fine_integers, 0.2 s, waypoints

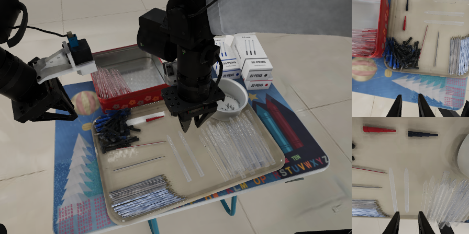R 241 -19 84, -6 -3 -100, 34 -94 1, 28. L 239 212 138, 18 -42 -89, -91 -41 1, 24. Camera -73 44 497, 63 -6 -78, -6 -100 3
24109,-1912,8446,30751,5311,-992,2770,23899,21188,13842,23670,-15356,5679,2369

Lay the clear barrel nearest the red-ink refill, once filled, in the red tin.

23537,3,6645,30723,5286,-1431,2665,23427,19584,12939,22357,-16376,5705,2346
